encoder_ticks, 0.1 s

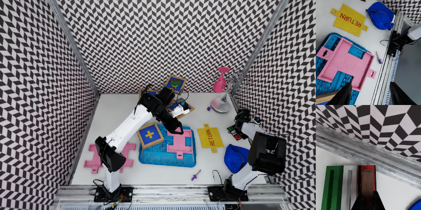R joints -18 97 56 -22 27 42, 336 -498 60, 23 -56 -79, -92 -39 1, 14. L joints -42 108 121 -80 33 14, 246 -38 276, -14 -62 -77, -85 -32 41, 60. Camera -107 58 905, 63 1 -78, -1 -100 -1
1838,3156,2687,1801,2355,2525,14,1575,3282,3424,1132,2428,2204,60

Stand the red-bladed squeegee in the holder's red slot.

1847,3147,2679,1792,2356,2540,0,1575,3282,3424,1132,2428,2204,60
